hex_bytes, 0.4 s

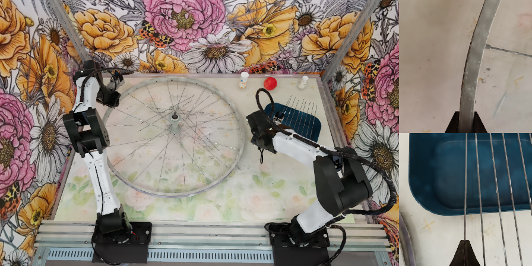R 268 853 466, 31 83 46, 85 -2 -52, 1. L -381 869 664, 11 95 28, 91 2 -41, 14. Camera 928, 0 86 51, 100 1 0

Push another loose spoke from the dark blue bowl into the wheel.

7EB81768A7F97FC801FFF7FD7FF7FD800800800E5F
